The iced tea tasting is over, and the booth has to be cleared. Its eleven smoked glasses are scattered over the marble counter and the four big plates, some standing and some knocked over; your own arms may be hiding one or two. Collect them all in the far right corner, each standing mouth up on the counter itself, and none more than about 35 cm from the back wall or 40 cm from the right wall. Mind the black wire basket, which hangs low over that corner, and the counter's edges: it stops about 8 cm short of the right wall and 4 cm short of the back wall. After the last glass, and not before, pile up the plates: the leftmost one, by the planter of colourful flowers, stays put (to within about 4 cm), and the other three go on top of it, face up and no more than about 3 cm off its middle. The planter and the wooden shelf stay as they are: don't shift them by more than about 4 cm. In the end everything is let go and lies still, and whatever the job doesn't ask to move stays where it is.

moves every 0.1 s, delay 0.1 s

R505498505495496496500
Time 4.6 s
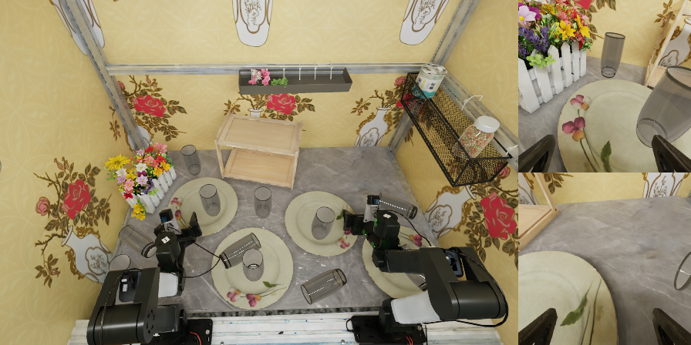C551 R587706374491544590599508506091 L431696364488522597598486515091

R510497509489493491500
R514492514485489488500
R512489513483486486500
R510495506480484486500
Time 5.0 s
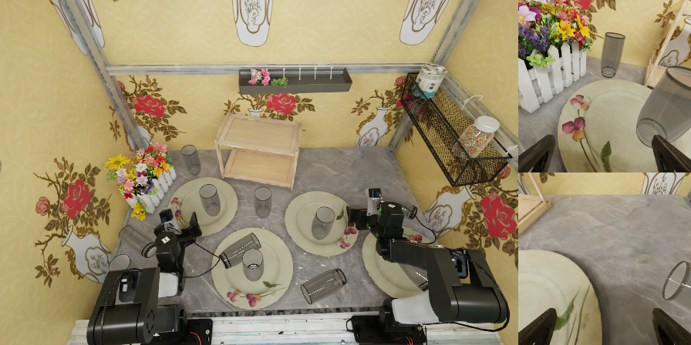C551 R592702379492552585599499510091 L431696364488522597598486515091

R509502500476483486500
R510504497475483487500
R511506496474483487500
R512507494474482488500
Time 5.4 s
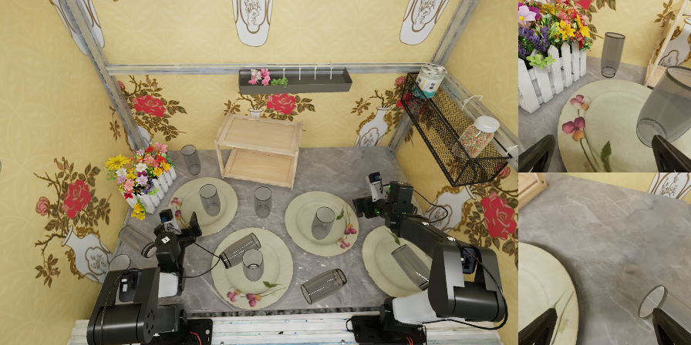C551 R597698384490568573596488524091 L431696364488522597598486515091

R512506492473482488500
R513503492474482488500
R512501491474482489500
R514500489474482489500
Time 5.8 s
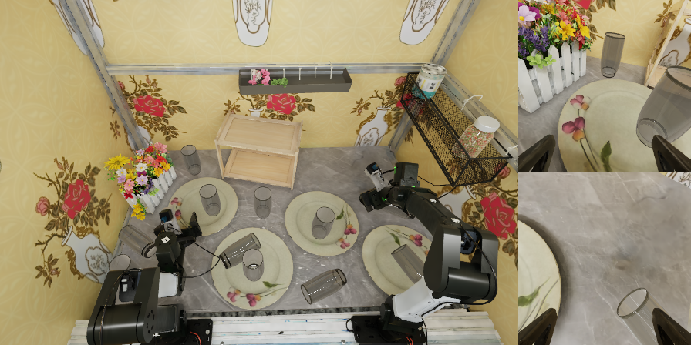C551 R602696387490582556589483542091 L431696364488522597598486515091

R517501487474483488500
R518501486474483488500
R518500485474483488500
R519499484474482489500
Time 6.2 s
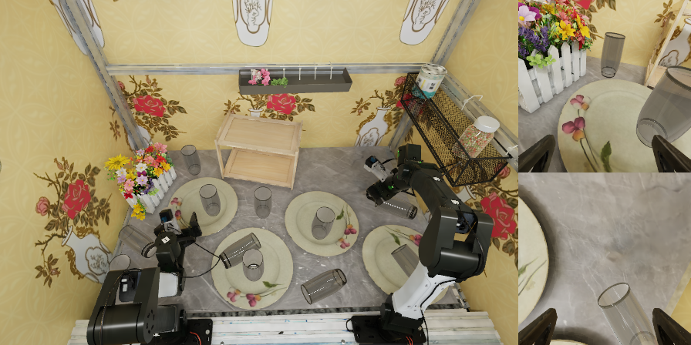C551 R608693389494592538579481558091 L431696364488522597598486515091

R519498483473482489500
R520499482473482489500
R520499481473483489500
R520501478473482489500
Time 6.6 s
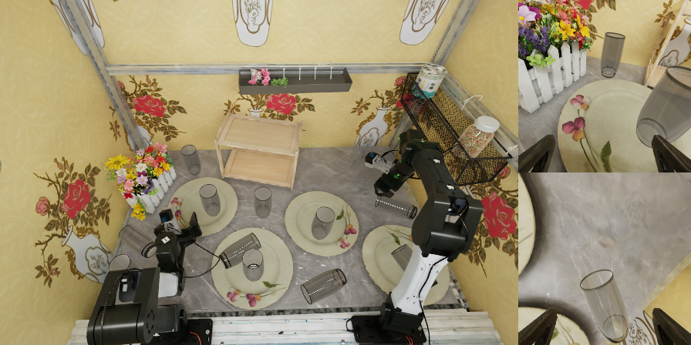C551 R614690392502598521566483573091 L431696364488522597598486515091

R521500477472482489500
R521507476474484490500
R519512475476486492500
R516516474478488494500
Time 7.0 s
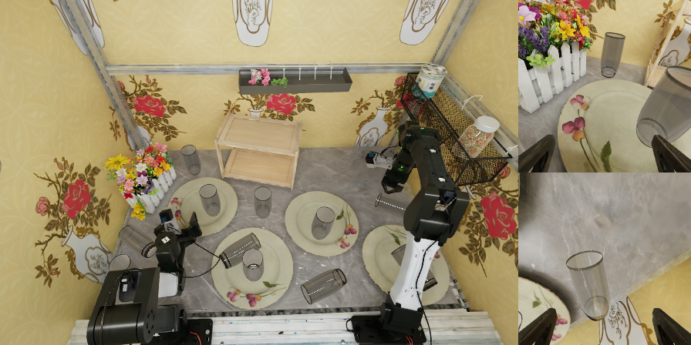C551 R620691392512599505553489584091 L431696364488522597598486515091

R513513479482490496500
R509511483487494497500
R506510485490496499500
R503511485492498500500
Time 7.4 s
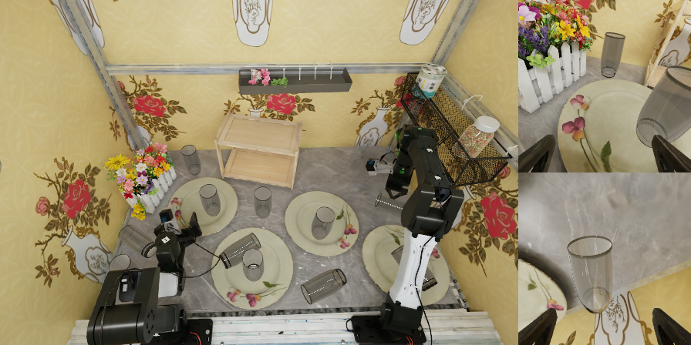C551 R623693390516599497547495588091 L431696364488522597598486515091

R503513486493498501500
R502514487493499501500
R502508490496499501500
R502503491497499500500
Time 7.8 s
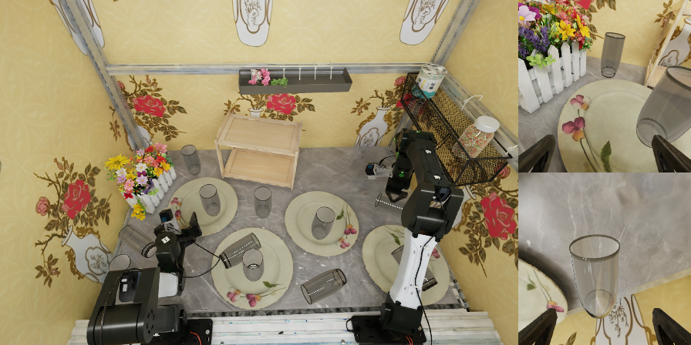C551 R624698389516599494546498589091 L431696364488522597598486515091

R501501490496499500500
R501497491497500500500
R501495491497500501500
R500495491497500501500
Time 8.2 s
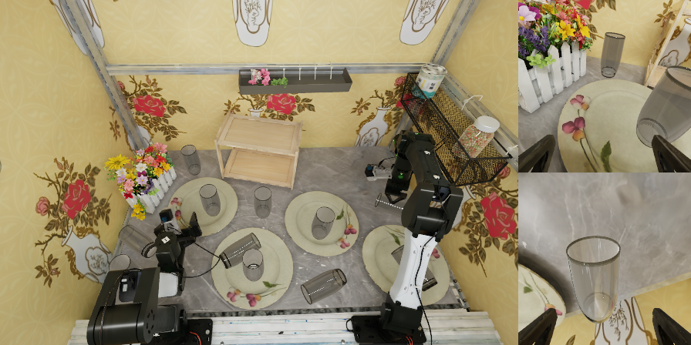C551 R624699389516599494546498589091 L431696364488522597598486515091

R500495491497500501500
R500495492
R499495495
R499496497
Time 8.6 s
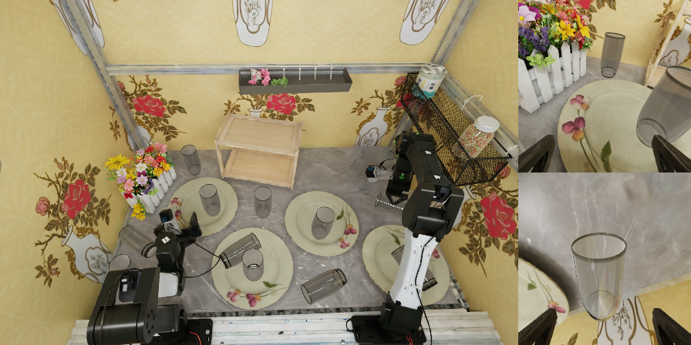C551 R624699387515598491546501589091 L431696364488522597598486515091

R499496499
R500496501
R500497501
R500498501
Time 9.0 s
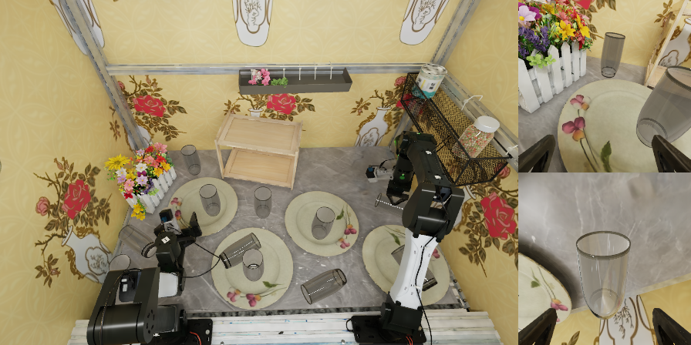C551 R624698386515598491546501589091 L431696364488522597598486515091

hold
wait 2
R503511499500499500500
R505521496500498500500
R507532495
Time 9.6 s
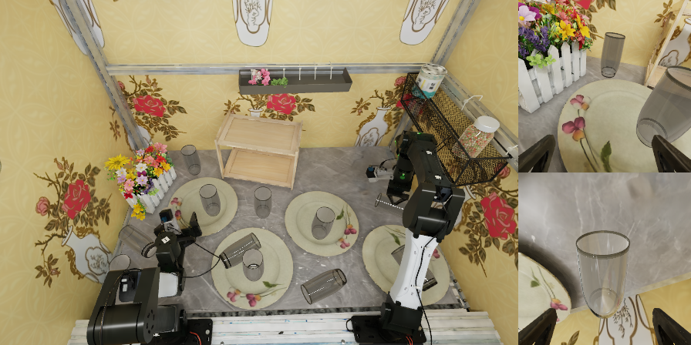C551 R625699385515598491545501589091 L431696364488522597598486515091

R507535498
R506529504
R505524505503499499500
R504522504
